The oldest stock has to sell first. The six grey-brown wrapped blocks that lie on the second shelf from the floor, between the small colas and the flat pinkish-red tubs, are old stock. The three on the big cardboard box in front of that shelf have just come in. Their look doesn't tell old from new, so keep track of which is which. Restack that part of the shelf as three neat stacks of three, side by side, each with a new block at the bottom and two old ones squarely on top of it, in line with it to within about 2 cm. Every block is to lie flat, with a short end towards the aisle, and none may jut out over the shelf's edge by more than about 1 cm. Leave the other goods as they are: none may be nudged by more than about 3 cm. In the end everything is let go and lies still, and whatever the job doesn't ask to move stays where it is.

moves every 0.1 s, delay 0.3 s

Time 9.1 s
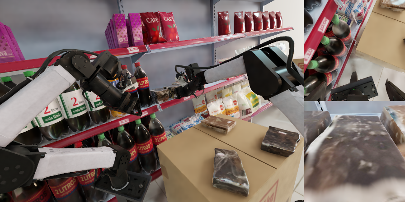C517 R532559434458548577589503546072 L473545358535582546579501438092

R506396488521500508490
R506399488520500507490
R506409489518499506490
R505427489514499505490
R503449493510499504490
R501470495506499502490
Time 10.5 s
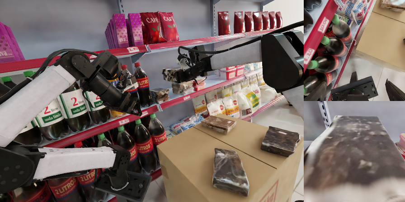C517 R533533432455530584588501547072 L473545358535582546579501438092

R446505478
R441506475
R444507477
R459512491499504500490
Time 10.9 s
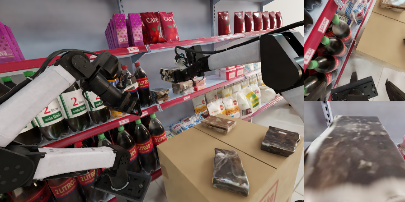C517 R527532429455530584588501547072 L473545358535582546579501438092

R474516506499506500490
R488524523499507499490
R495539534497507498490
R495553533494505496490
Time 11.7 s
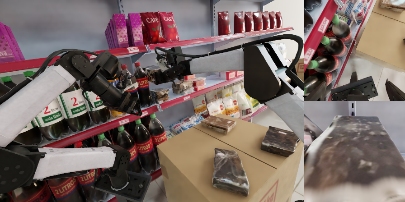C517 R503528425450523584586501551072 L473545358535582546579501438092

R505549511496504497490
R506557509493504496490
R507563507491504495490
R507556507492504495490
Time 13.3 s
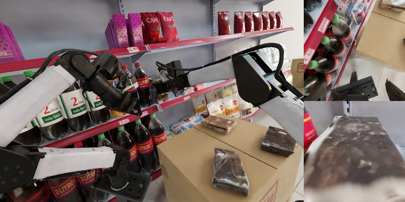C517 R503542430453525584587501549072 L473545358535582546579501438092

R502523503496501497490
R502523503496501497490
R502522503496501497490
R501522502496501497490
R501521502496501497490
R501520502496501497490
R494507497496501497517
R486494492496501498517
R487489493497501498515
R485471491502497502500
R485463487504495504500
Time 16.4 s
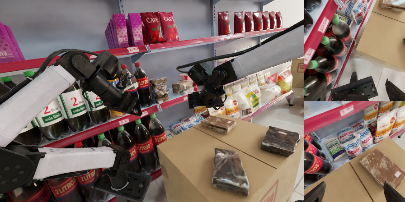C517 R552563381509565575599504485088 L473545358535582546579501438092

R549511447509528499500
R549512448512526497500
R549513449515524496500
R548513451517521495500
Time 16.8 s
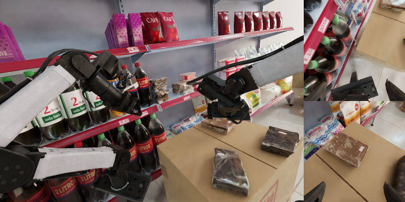C517 R573573361540565565587495451088 L473545358535582546579501438092

R546512454518518494500
R534507465517513496500
R523502475515509498500
R509496487512504501500
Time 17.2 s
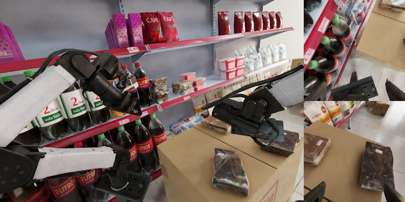C517 R589580346560554559574491433088 L473545358535582546579501438092

R501494494508501503500
R496493498505499504500
R495495498503498504500
R495496498502498504500
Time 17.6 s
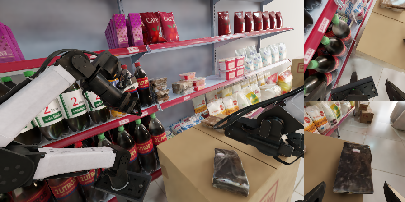C517 R598583338570543557565494424088 L473545358535582546579501438092

R495496498502498504500
R496498499501498504500
R496500499500499503500
R497502499
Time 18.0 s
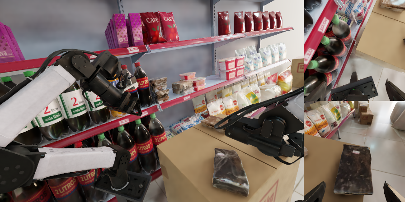C517 R598582338570541559565497424088 L473545358535582546579501438092

R498503499
R498502500
hold
hold
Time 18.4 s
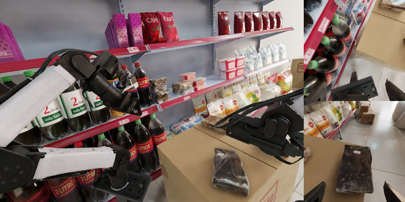C517 R597581338568542559566499425088 L473545358535582546579501438092

hold
hold
hold
R503500501
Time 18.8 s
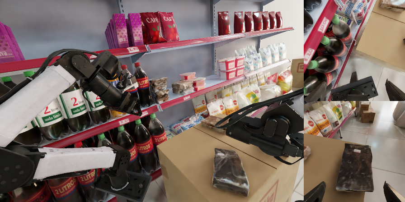C517 R597582338568543559566499425088 L473545358535582546579501438092

R507501501
R512504502500501500500
R517507502499502499500
R519509503497503497500
R519510504495502496500
R516511503495502496500
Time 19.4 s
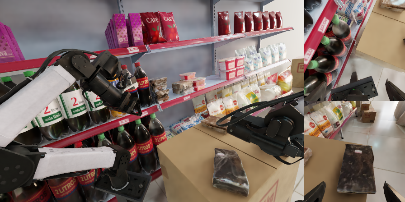C517 R599582339567543560565503424088 L473545358535582546579501438092

R514514502494501496500
R510518500495500497500
R508520498495500497500
R507521496495500497500
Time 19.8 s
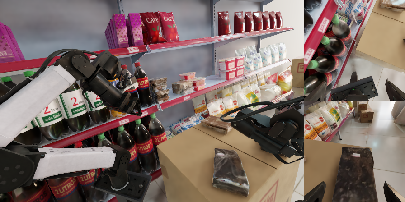C517 R602584341569543558563504422088 L473545358535582546579501438092

R507521496496501498500
R505520497497501498500
R504520498497501498500
R503516499
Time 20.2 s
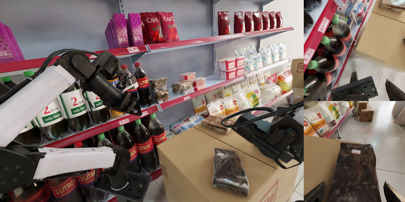C517 R603590342569543558563501423088 L473545358535582546579501438092

R503512499
R503507498
R503504497
R504502497
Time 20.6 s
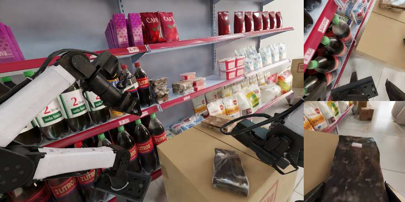C517 R603596343570544557563499423088 L473545358535582546579501438092

R504502497
R504502497
R504502497
R504501498
R502500499
R502500500
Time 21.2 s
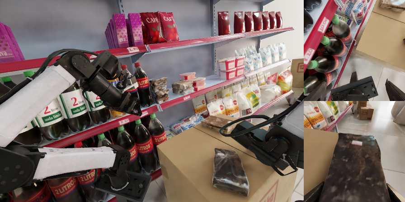C517 R603597342570544556563498423088 L473545358535582546579501438092

hold
hold
hold
hold
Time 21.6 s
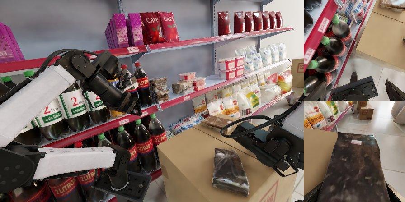C517 R603597342570544556563498423088 L473545358535582546579501438092

hold
R501499500500500500460
R500499499500500500460
R500500499500500500460
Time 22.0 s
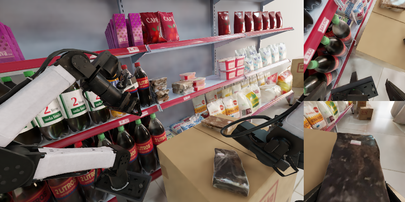C517 R603597342570544556563498422088 L473545358535582546579501438092

R500500499500500500460
R500499499500500499460
R499495501
R498491502
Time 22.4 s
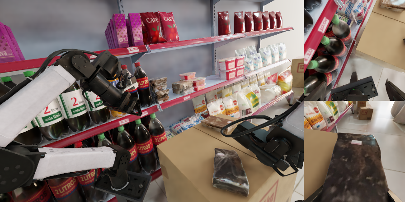C517 R603597342570544556563499422076 L473545358535582546579501438092

R496477504
R495465507
R489451516505496503490
R483439527510493504490
R470434544512484502490
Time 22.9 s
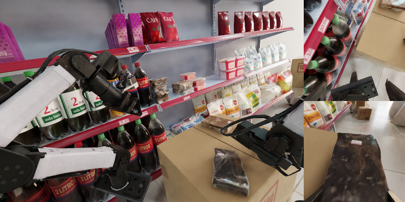C517 R605596340572545553563492422076 L473545358535582546579501438092

R462437554510476499490
R454444562506467497490
R448447566503461496490
R443447569502458495490
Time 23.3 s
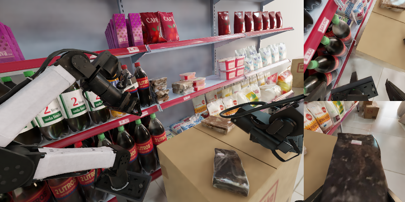C517 R599585346563548561571498429076 L473545358535582546579501438092

R440447571502456495490
R436448572503454497490
R432445573505453500490
R430440573507452502490
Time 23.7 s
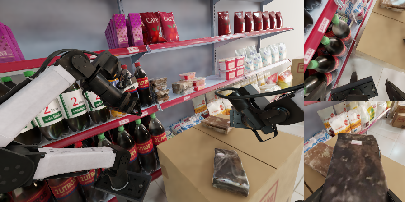C517 R583574367532549581593498464076 L473545358535582546579501438092

R428435572509452504490
R432435563511455505490
R437436555511458506490
R448442541511466506490
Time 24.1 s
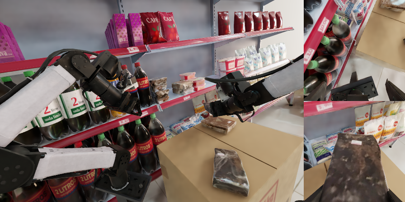C517 R567569387498554584600497505076 L473545358535582546579501438092

R457444532512472506490
R468447521512480506490
R475449516512485506490
R482451512512489506490
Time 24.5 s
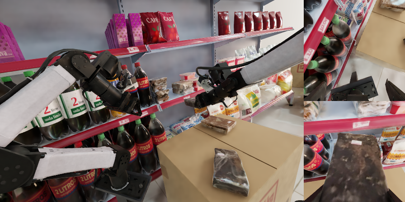C517 R555564400473556579595500532076 L473545358535582546579501438092

R486453511512492506490
R488454510512493505490
R488454510512494505490
R488454510512494506490
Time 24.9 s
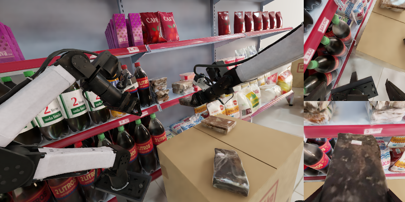C517 R550563402465555575591501542076 L473545358535582546579501438092

R488454510511494506490
R490458509511495505490
R492467506509497504490
R496480502505498502490
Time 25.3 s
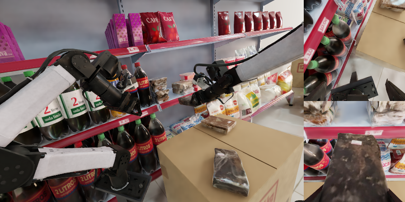C517 R550561403463554576590501543076 L473545358535582546579501438092

R499490499
R500492499
R501493499
R501494499
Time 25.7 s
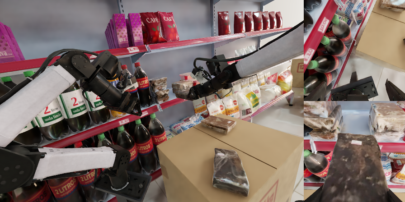C517 R547553405458547578588501547076 L473545358535582546579501438092

R501495499
R501495499
R501495499
R501495499
R501495500
R501497500
hold
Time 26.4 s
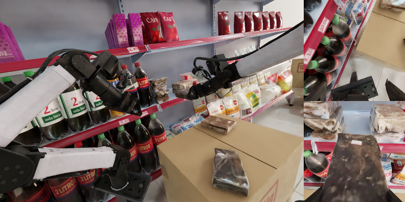C517 R547552405458546578588501547076 L473545358535582546579501438092

hold
R501502500
hold
hold
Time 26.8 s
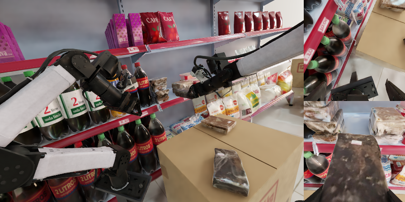C517 R547551405458545578588501547076 L473545358535582546579501438092

hold
R494501503
R487501505
R481500518
R476503529
R470513539
R470526541494500500490
R470532542493500500490
R471531541494500500490
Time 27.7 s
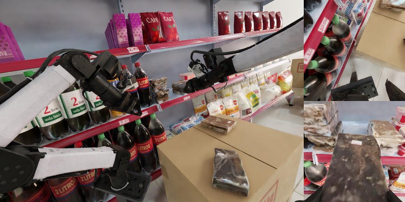C517 R544544411458541581589499546076 L473545358535582546579501438092

R472528540495500500490
R472525538496500500490
R473526533496500500490
R475528529496500500490
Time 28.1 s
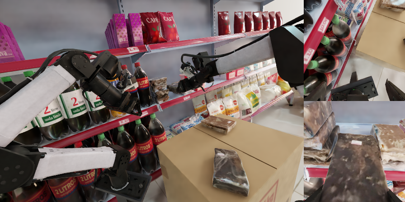C517 R537547425458543580588499547076 L473545358535582546579501438092

R477531524496500500490
R479532522496500500490
R481533518495500500490
R482534516496500500490
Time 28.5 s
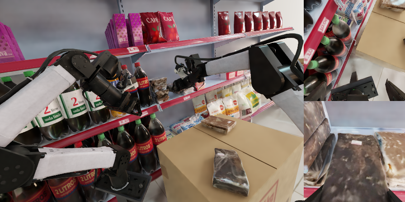C517 R532547436458543580588499547076 L473545358535582546579501438092

R484536511496500500490
R485539507495500500490
R487541504495499500490
R489542504496499500490
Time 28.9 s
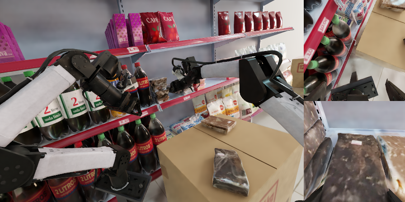C517 R529550442458542580589499546076 L473545358535582546579501438092

R491541504496499500490
R494548502493500499490
R495550500492500499490
R495547500492500499490
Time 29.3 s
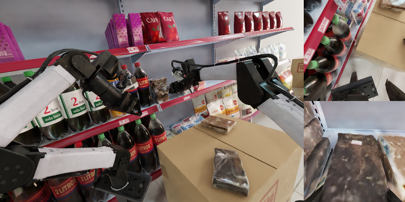C517 R528551443458540581589499546076 L473545358535582546579501438092

R495543500492500499490
R494539500493500499490
R494539500493499499490
R494539500493500499490
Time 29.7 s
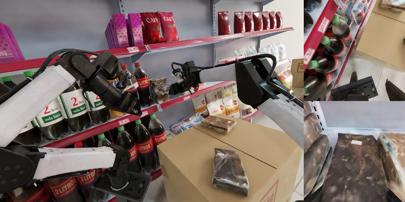C517 R528553444458540581589499546076 L473545358535582546579501438092

R495538500493500499490
R495532499494500499490
R496519499496499499490
R496512497497499500490
R496511497
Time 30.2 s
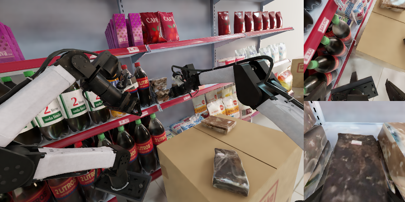C517 R528559444459543580589500546076 L473545358535582546579501438092

R496511497
R497511497497499500490
R497511497497499500490
R497510497
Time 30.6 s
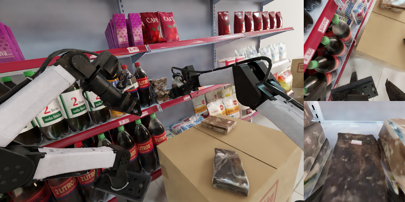C517 R528560444459543580589500546076 L473545358535582546579501438092

R497510497497499500490
R497510498
R497510498
R497510498
R497509498
R498509498
R498509498
R498509498
R512500505498499500516
R526491513498499500516
R524485514499500500514
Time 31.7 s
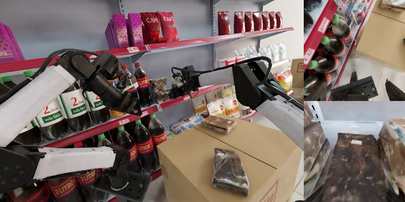C517 R528560444459543580589500546076 L473545358535582546579501438092

R524473516505502500500
R524474513507504499500
R524475511508504499500
R526475507508505498500
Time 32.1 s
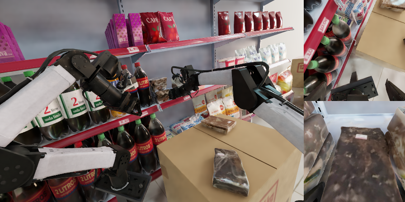C517 R527562443455550574587505550090 L473545358535582546579501438092

R527475502508505498500
R530475495506505498500
R532474491505505498500
R534473487506505498500
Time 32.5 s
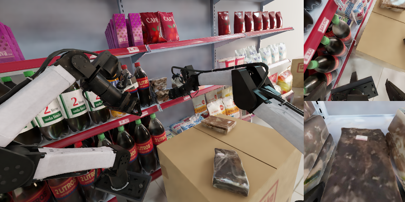C517 R526562443454548574586505550091 L473545358535582546579501438092

R536472484506505498500
R543471475506505498500
R549470468507505498500
R560459466510505499500
